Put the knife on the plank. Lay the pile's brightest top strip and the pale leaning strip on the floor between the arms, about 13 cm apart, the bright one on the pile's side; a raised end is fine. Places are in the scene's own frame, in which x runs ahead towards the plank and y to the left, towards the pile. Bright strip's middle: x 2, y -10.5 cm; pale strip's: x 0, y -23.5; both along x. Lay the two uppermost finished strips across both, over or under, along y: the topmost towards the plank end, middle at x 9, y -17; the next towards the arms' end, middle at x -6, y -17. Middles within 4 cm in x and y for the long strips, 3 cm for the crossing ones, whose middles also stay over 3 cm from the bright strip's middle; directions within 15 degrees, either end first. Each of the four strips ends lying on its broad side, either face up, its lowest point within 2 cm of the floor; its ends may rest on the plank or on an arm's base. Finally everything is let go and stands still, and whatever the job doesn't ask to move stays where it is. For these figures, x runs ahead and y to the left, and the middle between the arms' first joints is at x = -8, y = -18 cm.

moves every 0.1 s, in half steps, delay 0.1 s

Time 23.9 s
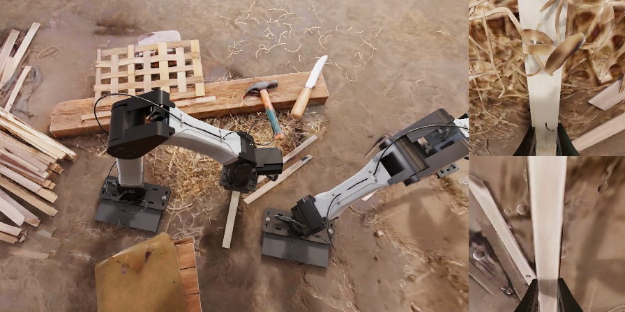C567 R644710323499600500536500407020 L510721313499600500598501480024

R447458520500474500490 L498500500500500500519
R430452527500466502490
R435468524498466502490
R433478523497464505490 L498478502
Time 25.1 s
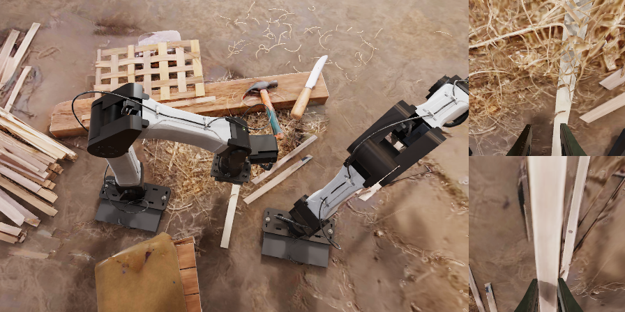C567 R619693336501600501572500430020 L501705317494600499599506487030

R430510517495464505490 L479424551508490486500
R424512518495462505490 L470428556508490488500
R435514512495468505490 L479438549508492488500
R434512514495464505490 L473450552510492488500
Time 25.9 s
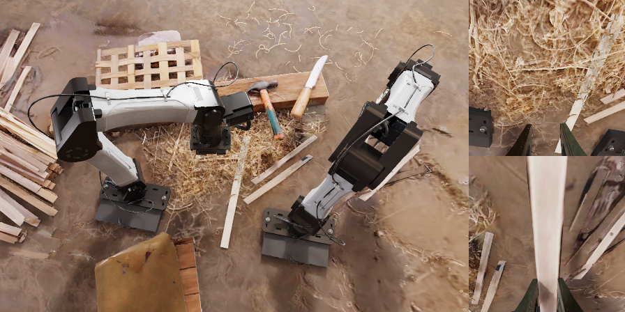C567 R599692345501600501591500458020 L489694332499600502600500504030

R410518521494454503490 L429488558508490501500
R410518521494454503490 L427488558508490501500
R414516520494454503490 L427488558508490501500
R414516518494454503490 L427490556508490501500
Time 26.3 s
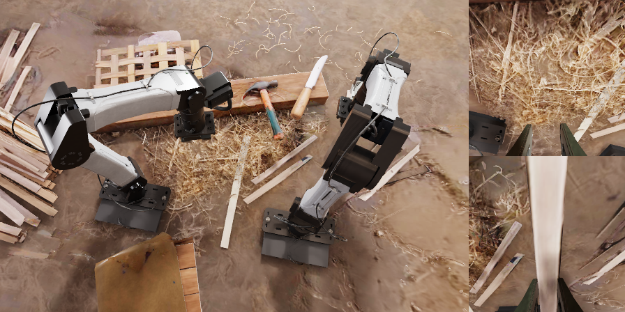C567 R585692350500600501598500480020 L478694342499600504599500515030

R413518514494454503490 L424492553509492502500
R412518510494454503490 L424492549509492502500
R412518508494454501490 L423490547509492502500
R411516504494454501490 L421490545509492502500
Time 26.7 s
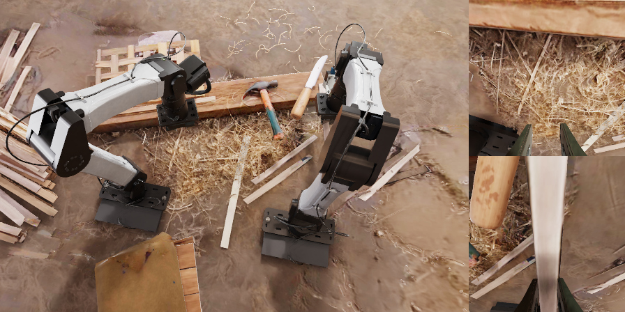C567 R571692355500600501600500503020 L466694350498600505597501526030

R411516500494454501490 L421490543509492502500
R412516496494456501490 L418490538509494502500
R413518492494456501490 L419490535509494502500
R414516486494456501490 L416490528511494502500
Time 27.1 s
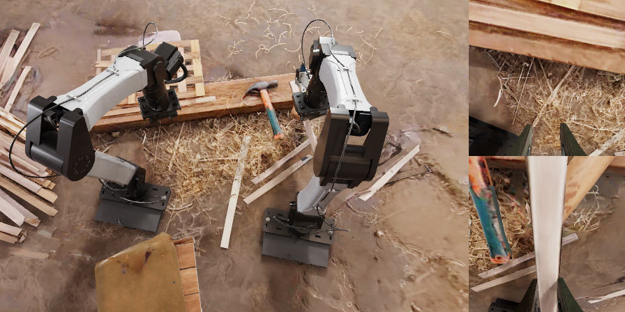C567 R554692357500600501596500528020 L452694358497600506593501537030

R414516484494454499490 L415490524511494502500
R415516479494454499490 L413490516509492504500
R414518475494454499490 L415490514509492504500
R417518471494454499490 L414492508509494504500
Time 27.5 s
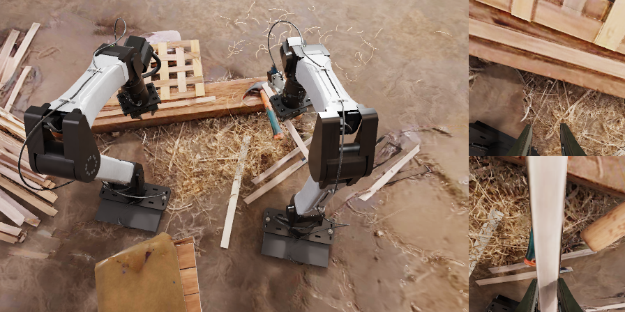C567 R541692356500600501588500547020 L439694360496600507589500545030

R419518468494454499490 L413492502509494504500
R420520466494456499490 L414490498509494504500
R420520466493456497490 L416490497507494505500
R420524466493456497490 L416490495507494505500
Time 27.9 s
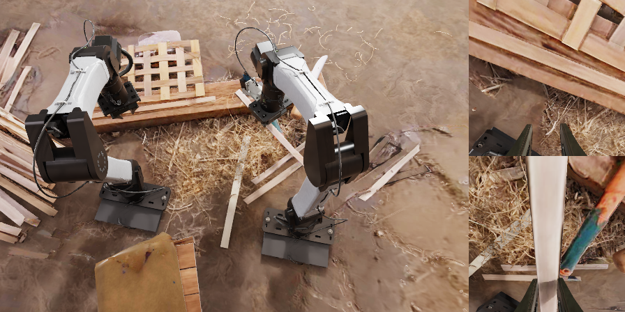C567 R526692352499600501574500568020 L423694360493599509584501555030

R420528466495454497490 L416490495507494505500
R423534470495456497490 L418490497507494503500
R423542470493456497490 L418492499507494503500
R425552469491456496490 L417490501507492503500
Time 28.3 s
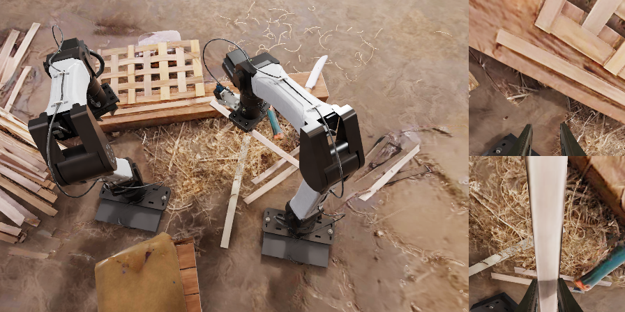C567 R512693347498600502557499582020 L409695357491599509578502563030

R425556471493456493490 L416486506509492502500
R427560471493458493490 L414480510511492504500
R432562472493458495490 L413478512513492506500
R439564477495462495490 L413478512511492506500
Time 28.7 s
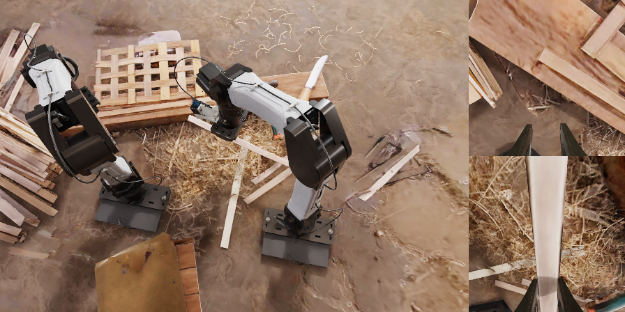C567 R501699344499600501541499591020 L397696356489599508572502569030

R445564476495464495490 L410478511511492506500
R457568477495470493490 L408478511511492506500
R468570480493474493490 L408478509511490506500
R482572481493480493490 L408480511511490506500
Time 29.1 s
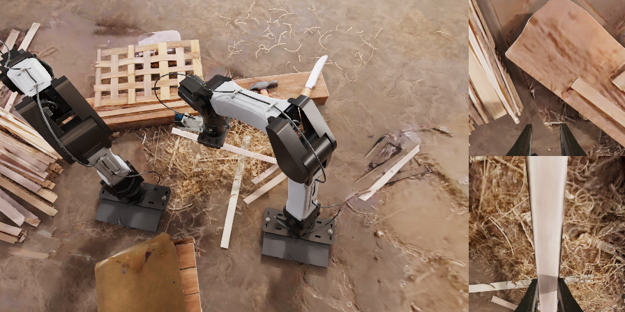C567 R492705342497600502528499596020 L383696355487599509566502575030

R492574479492484491490 L410482511511490506500
R502576477492486489490 L414484510509490506500
R508576476490488490490 L418484509509490506500
R512572477490490490490 L425484510509492506500
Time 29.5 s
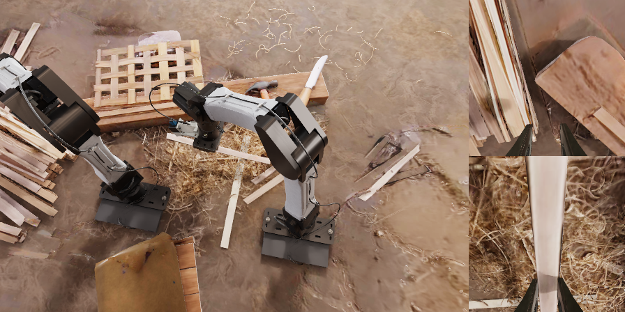C567 R489711342496600503525498597020 L370697354486599509559501581030

R512568477490492490490 L428486509510492508500
R512556479492492489490 L451484511509496506500
R514546479492492489490 L455484510507496507500
R514540479492492491490 L455482508507496507500
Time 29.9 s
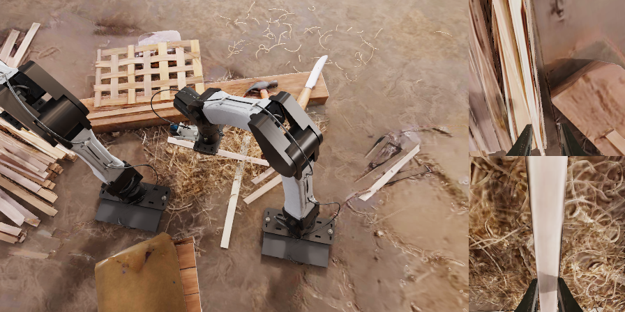C567 R489715342497600502524498597020 L363698354485598509555501583030

R512538479492492491490 L457482508507498507500
R512538479492492491490 L459482508507498507500
R512536479492492491490 L461482509507498507500
R511530482492494491490 L459480510507498507500
